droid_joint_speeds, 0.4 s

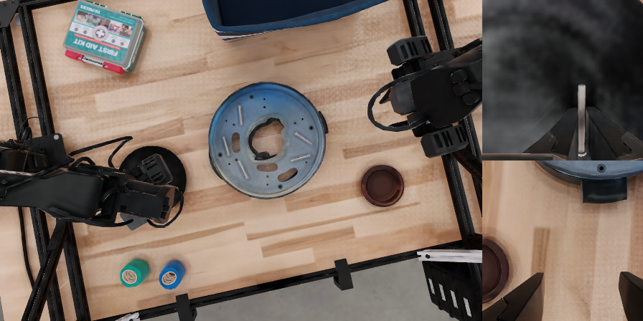R joints 17 63 56 -65 0 12, -63 -244 179, -9 30 -95, 99 8 -7, 40. L joints -24 89 39 -38 0 49, -90 255 19, -1 -3 -100, -29 96 -2, 3. Camera -112 29 701, 4 -1 -100, -21 -98 0

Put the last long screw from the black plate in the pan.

[0.00, 0.00, 0.00, 0.00, 0.00, 0.00, 0.50, 0.08, -0.19, 0.36, -0.56, 0.01, 0.09, 1.00]
